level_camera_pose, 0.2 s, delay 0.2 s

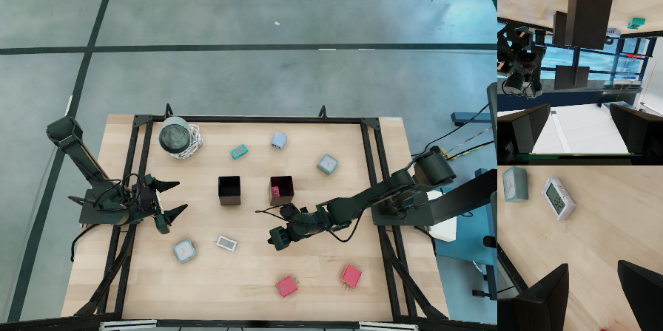R 89 964 173, -70 70 -15, 62 70 37, 35. L -204 874 292, 92 6 39, -40 14 91, 80. Camera 1056, 1 91 41, 100 -1 0
R522741293430570485562570537035 L449719323592506539460514591080

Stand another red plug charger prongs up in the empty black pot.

R528742283423560477526562574036
